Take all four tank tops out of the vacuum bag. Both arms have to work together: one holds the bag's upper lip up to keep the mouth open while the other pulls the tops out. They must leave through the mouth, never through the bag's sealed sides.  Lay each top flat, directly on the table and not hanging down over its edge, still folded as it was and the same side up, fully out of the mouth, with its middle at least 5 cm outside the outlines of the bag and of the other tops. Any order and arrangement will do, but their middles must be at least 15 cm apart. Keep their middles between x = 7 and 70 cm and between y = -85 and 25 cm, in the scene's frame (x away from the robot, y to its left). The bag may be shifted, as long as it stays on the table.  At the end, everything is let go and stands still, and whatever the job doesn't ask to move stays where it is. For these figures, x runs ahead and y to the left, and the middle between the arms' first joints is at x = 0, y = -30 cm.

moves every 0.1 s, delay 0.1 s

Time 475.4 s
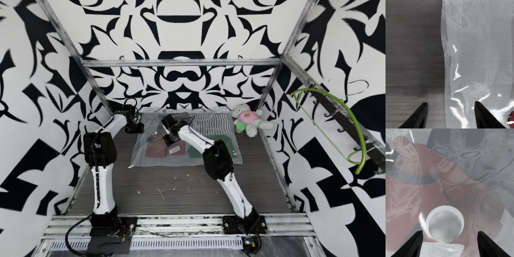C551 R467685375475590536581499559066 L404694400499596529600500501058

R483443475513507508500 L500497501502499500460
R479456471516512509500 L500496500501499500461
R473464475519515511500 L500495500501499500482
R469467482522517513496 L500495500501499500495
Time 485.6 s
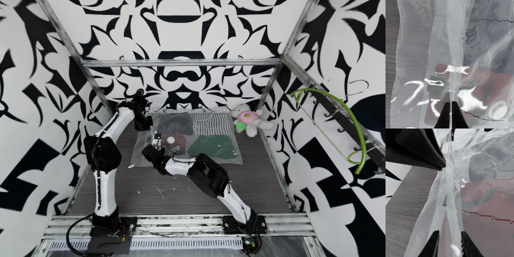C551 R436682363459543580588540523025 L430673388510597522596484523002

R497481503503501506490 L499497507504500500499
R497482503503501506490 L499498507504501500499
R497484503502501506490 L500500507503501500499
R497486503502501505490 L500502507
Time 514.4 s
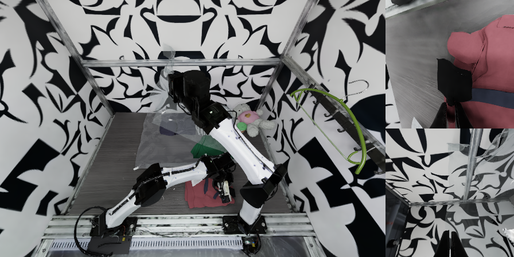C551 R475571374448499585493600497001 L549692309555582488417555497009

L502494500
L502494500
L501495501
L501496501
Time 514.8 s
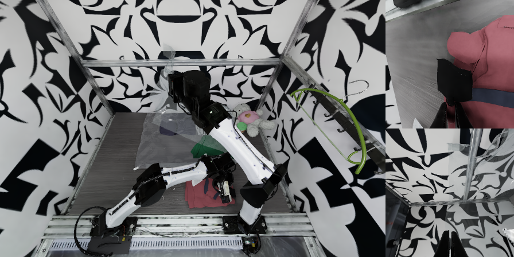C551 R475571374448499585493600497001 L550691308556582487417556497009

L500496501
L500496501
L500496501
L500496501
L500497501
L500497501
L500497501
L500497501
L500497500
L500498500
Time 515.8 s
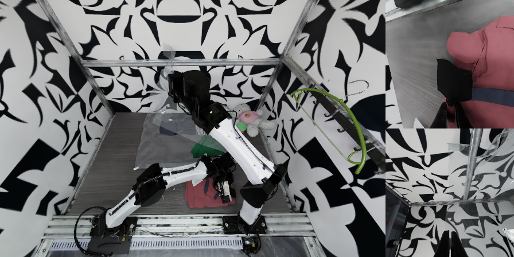C551 R475571374448499585493600497001 L550691308556582487417556497009

hold
hold
L500503500
L500503500
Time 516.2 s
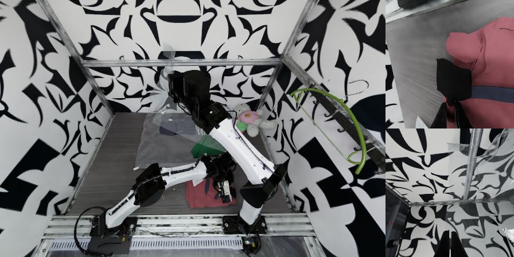C551 R475571374448499585493600497001 L550690308556582487418557498009

L491493500500498500526
L482482500500497499526
L467468501500495498520
L459456504500492496500
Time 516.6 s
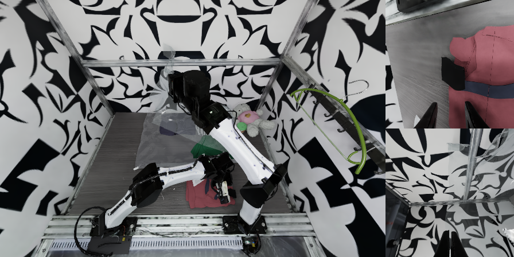C551 R475571374448499585493600497001 L546688307556582487417556497034

L445459509500484499500
L434468515498476503500
L426480517497471507500
L423487518497468509500
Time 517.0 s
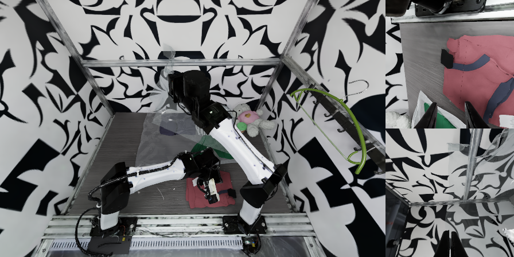C551 R475571374448499585493600497001 L528672306559580494420558486034

L419491518496466511500
L416492517496465512500
L414493517495465513500
L411495515495465513500
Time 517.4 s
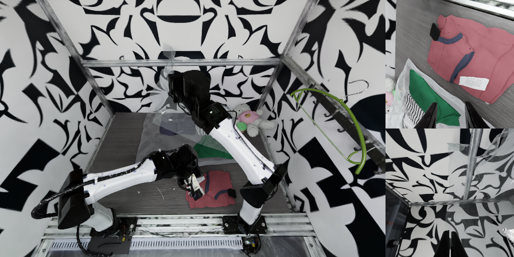C551 R475571374448499585493600497001 L504663310555583510426554461034

L409500515493464513500
L407504515491464513500
L407509516486461511500
L408512516483460508500
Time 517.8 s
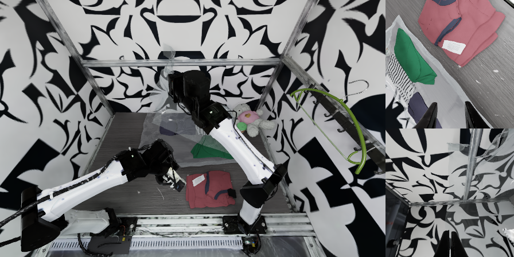C551 R475571374448499585493600497001 L478657315545586524442549435034

L409517515481459505500
L411518513480460503500
L415517510479461501500
L419516509478462499500
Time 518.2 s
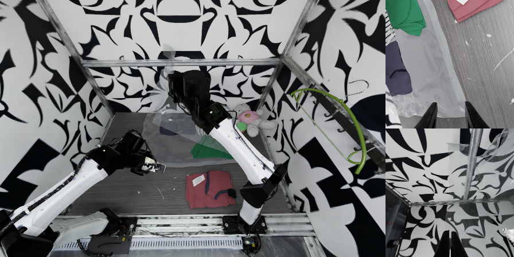C551 R475571374448499585493600497001 L448657324531590530477538410034

L423516509478463497500
L426514511479463496500
L439513522479462495500
L450513531480461494500
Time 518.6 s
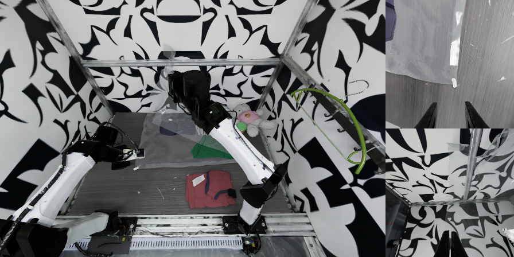C551 R475571374448499585493600497001 L421660330521594527521522405034

L471516548486460488500
L485519560492459484500
L503520570497460482500
L515519580500461482500
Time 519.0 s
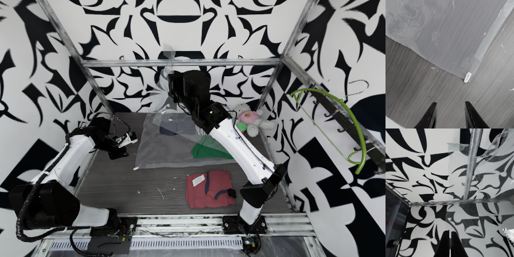C551 R475571374448499585493600497001 L411664345521595523558507419034

L524518586502461483500
L529518588502462483500
L529519588502461484505
L526520587502461484505
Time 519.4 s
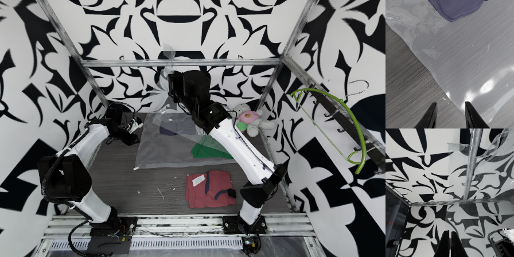C551 R475571374448499585493600497001 L418670369525591532583497444035

L525522586502460484500
L523524586502460485500
L522528580502464489500
L521531574501469492500
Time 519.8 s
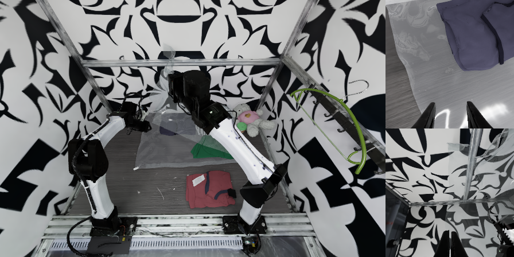C551 R475571374448499585493600497001 L428674395526586544595484474038

L521536564501475496500
L520540559501479499500
L515539546500483501500
L510538535499486502500
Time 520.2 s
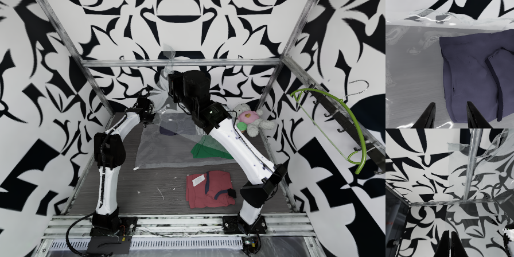C551 R475571374448499585493600497001 L439680416523582553597477493038

L499532517496490503500
L493526506496492503500
L490523500495494504500
L490523499496495504500
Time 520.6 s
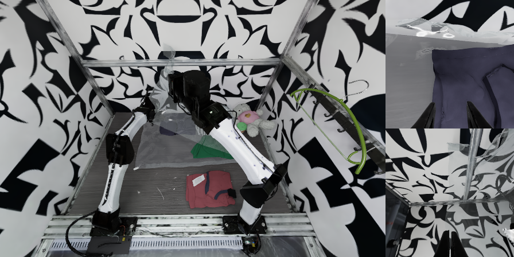C551 R475571374448499585493600497001 L443684422520581555597476499038

L491522499496496504500
L491522500496497504500
L493522500496498503500
L495519500497498503500
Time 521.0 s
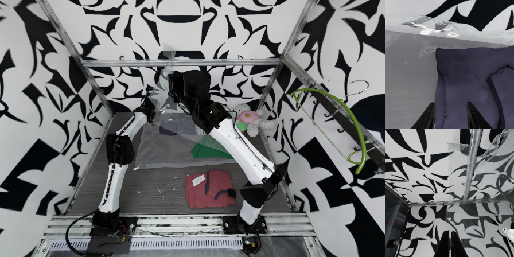C551 R475571374448499585493600497001 L442686422518582555597478502038

L496510499
L497499501
L499496501
L500496501
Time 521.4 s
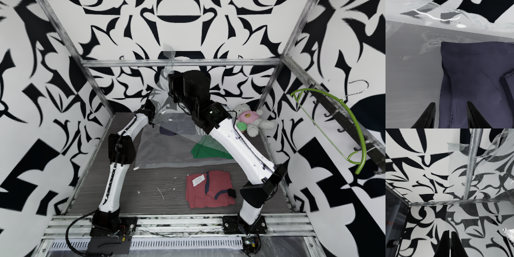C551 R475571374448499585493600497001 L441690421515584552598480504038

L500496501
L500496501
L500496501
L500497501
L500497501
L500497501
L500497501
L500497501
L500497501
L500497500
L500497501
L500497500
L500497500
L499503502502501499500
L499508504503502499500
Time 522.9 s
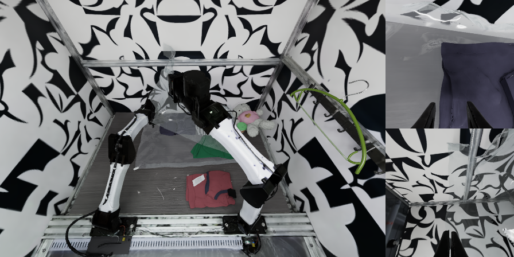C551 R475571374448499585493600497001 L441690422515584553598480504038

L498510506504502499500
L499504508505502499500
L502500508505502499500
L503500506504502499500
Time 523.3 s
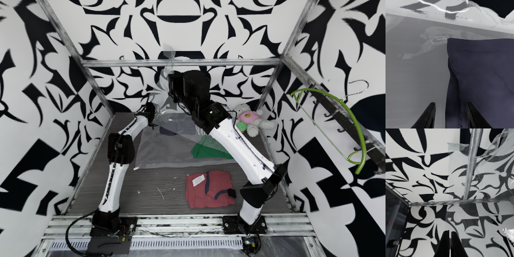C551 R475571374448499585493600497001 L439695422515583554598480504038

L504502504503502499500
L503505502
L503506500
L502506499
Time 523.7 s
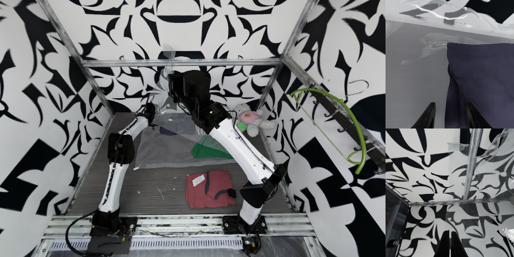C551 R475571374448499585493600497001 L439696424515581557598479503038

L502506497
L501506496498502501462
L501506496498502501462
L500507495497501501483
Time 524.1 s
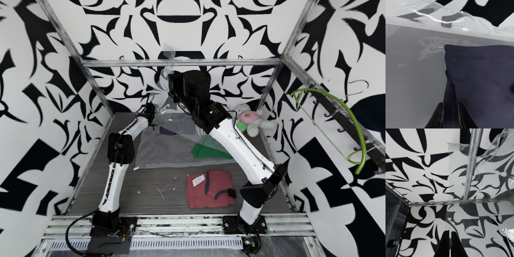C551 R475571374448499585493600497001 L440695425517580558598478502013

L500508494497501501491
L500508494497501501491
L500508495497501501491
L500507495497501501491
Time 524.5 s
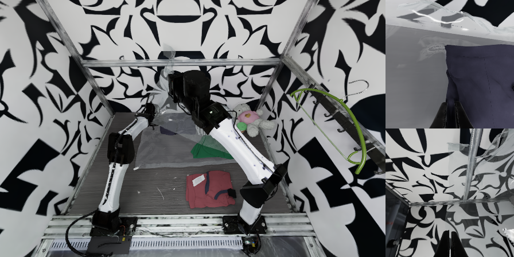C551 R475571374448499585493600497001 L440695425517579558598478501009

L500507495497501501491
L500507495497501501491
L500506495497500501491
L500506496
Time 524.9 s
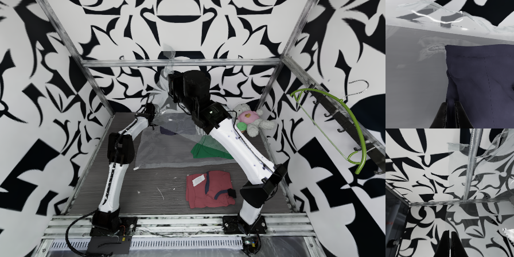C551 R475571374448499585493600497001 L440695425517580558598479501009

L500505496
L500505497
L500505497
L500505497
L500505497
L500505497
L500505498
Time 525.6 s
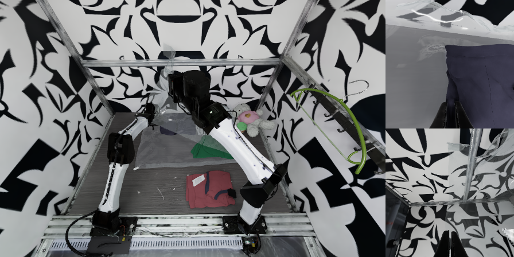C551 R475571374448499585493600497001 L440695424517580558598479501009

L500504498
L499504498
L499504499
L499504499
L500504499
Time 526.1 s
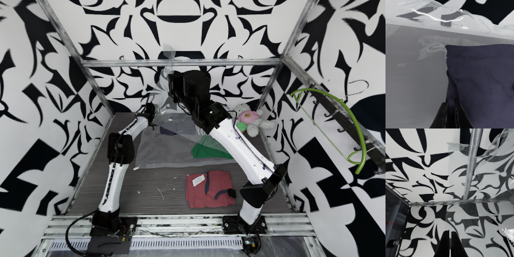C551 R475571374448499585493600497001 L440695424517580557598479501009

L500504499
L499504499
L499504499
L499504499
L500504499
L499504499
L500504499
L499504499
L490494496
L481485494
L468469489499500501491
L454454486499500502491
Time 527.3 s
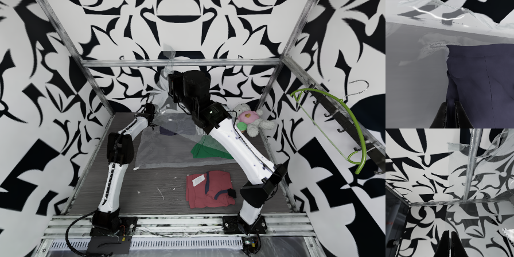C551 R475571374448499585493600497001 L439695423516581557598479501009

L446440484
L445427487504501501491
L454414485509502501491
L464402485513504501491
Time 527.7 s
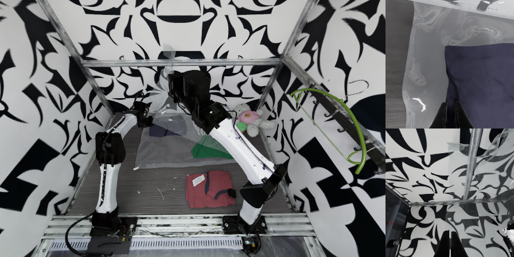C551 R475571374448499585493600497001 L420691414511588546598484507009

L472394479515505500491
L476391477517505500491
L474394473517505500491
L473398471516504501491
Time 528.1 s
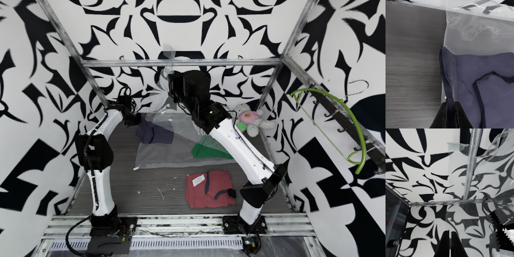C551 R475571374448499585493600497001 L409672402510589544599486507009

L473401471515504501491
L473404469515504501491
L475404466515505501491
L475400464517505502491
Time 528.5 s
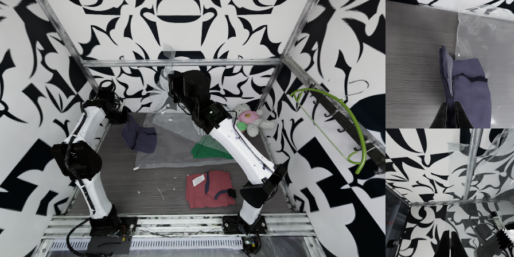C551 R475571374448499585493600497001 L399654389509590543599487507009

L480402456518504503491
L485406449518504503491
L493418440516500504491
L497431436515497505491
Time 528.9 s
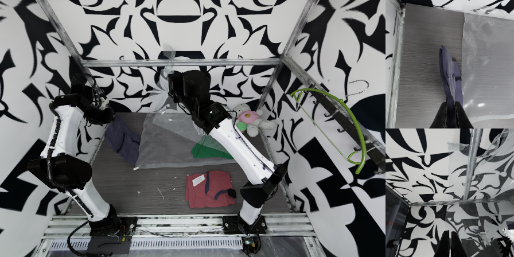C551 R475571374448499585493600497001 L391636373507589545599488508009

L503447432514494506491
L504456433514491507491
L504460434515489508491
L504461437516488508491
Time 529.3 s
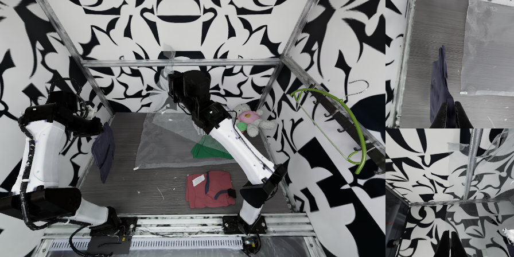C551 R475571374448499585493600497001 L392628347501590543599492514009

L507463438516487508491
L512465439515487508491
L528467445516490502491
L540469451516492495491
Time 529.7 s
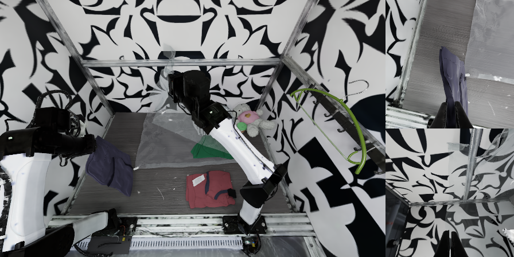C551 R475571374448499585493600497001 L398623323491589544597499523009

L555471465517495486491
L565472477517496479491
L571473487517496474491
L574474488515494470491
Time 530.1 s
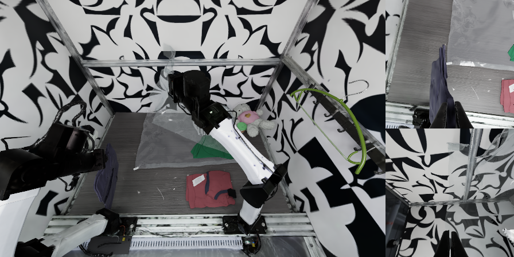C551 R475571374448499585493600497001 L419619310501586551599491513009

L574475491512492469491
L577474497511491469491
L581471507511491472491
L587467512511492473491
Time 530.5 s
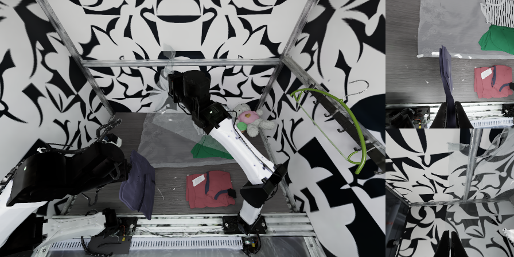C551 R475571374448499585493600497001 L443621303515585551598479505009

L591463514511494473491
L593463513510496474491
L589468510510498474491
L588474509509500474491
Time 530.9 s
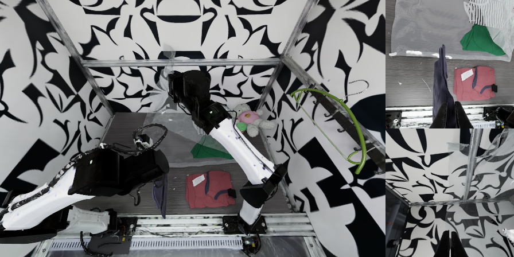C551 R475571374448499585493600497001 L470622304518583553597475506009

L553498508508500479491
L522515508507500482491
L484522508506499487491
L466514507507500487491
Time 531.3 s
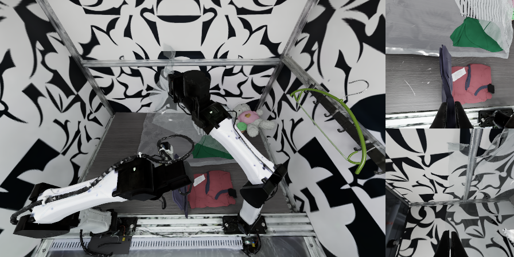C551 R475571374448499585493600497001 L481636304517583553597477504009

L460508509508500488491
L459512509507501491491
L463517509507501495491
L465522509507502499491
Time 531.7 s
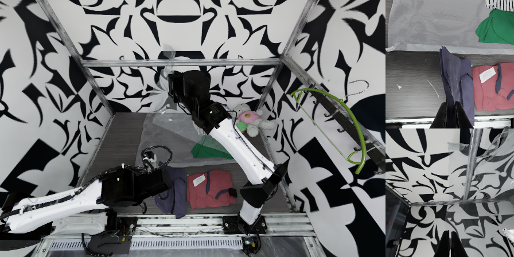C551 R475571374448499585493600497001 L461650303510584553599485506009

L466523508507502501491
L466524509507502503491
L465524511507502503491
L465526512508502504491
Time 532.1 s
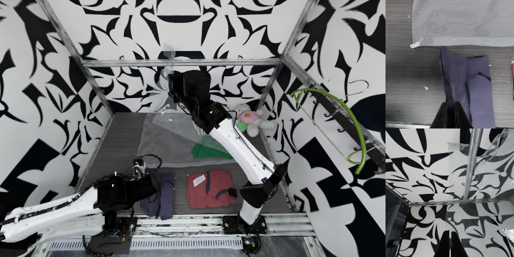C551 R475571374448499585493600497001 L442666302496586551600501505009

L465528513509503505491
L466528514509503506491
L469526515510503505491
L472523517510504504491
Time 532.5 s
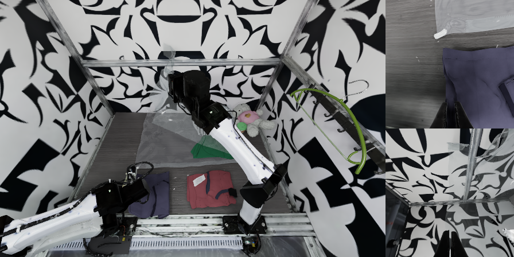C551 R475571374448499585493600497001 L424681301481586548598519505009

L480514518511505504491
L486507520511505504491
L491500521511505504491
L490499521511504504491
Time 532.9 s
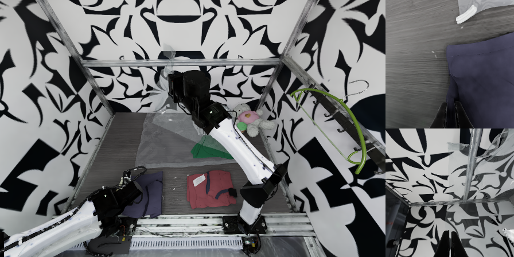C551 R475571374448499585493600497001 L411691300470583548595532503009

L499493521512504500491
L507490521511503497491
L512489518510503494491
L513489518510502493491
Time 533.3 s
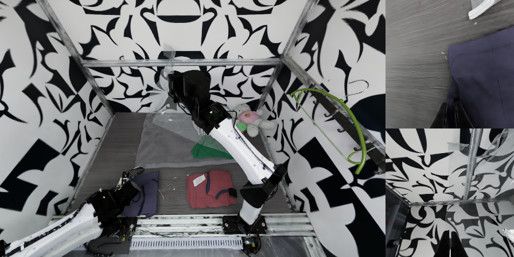C551 R475571374448499585493600497001 L407693301465579549592540501009

L513489517510501492491
L514489517510501491491
L513490515509500492491
L511492513507500493491
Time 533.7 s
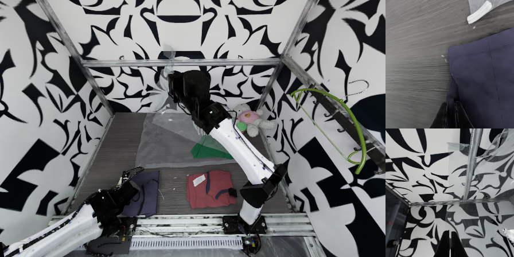C551 R475571374448499585493600497001 L407692302466579552592539501009

L509493510506500495491
L507494507504500496491
L505496505503500497491
L503496503
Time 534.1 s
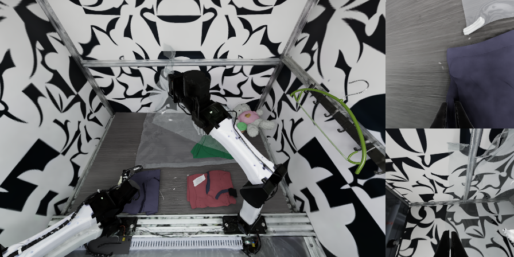C551 R475571374448499585493600497001 L409691304469577555594535502009

L502497502
L502498501
hold
hold
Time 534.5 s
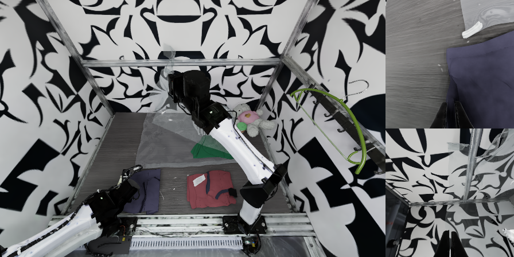C551 R475571374448499585493600497001 L409691305470577556594534503009

hold
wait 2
L502488500500499498491
L506476500500499496491
L511457500500498492491
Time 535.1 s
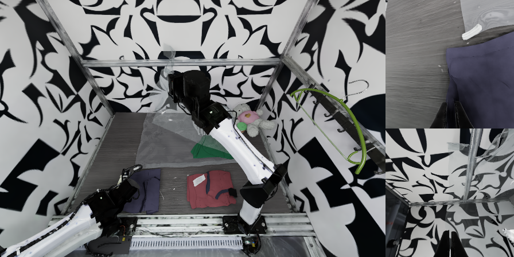C551 R475571374448499585493600497001 L410689306471577557594533504009

L513447498499498490491
L512443495497497490491
L510444492496497491491
L509447491494498492491
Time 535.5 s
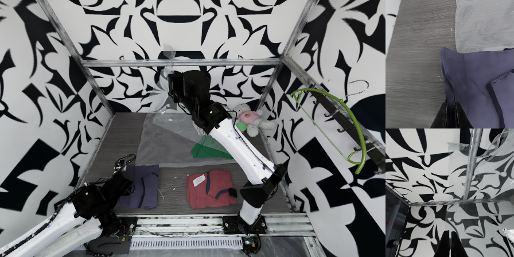C551 R475571374448499585493600497001 L416668308481577561598519507009

L509447490494498492491
L510447491494498491491
L511447491495498491491
L512447491495498491491
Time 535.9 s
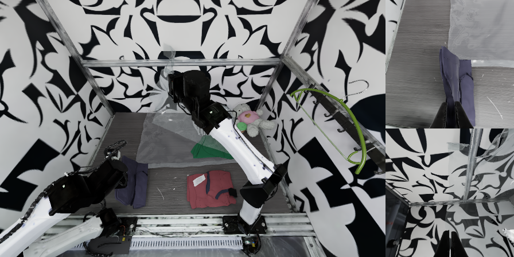C551 R475571374448499585493600497001 L421646309490579561599505509009

L514447491495498491491
L524452492495498489491
L532457492495498488491
L548470492495499487491
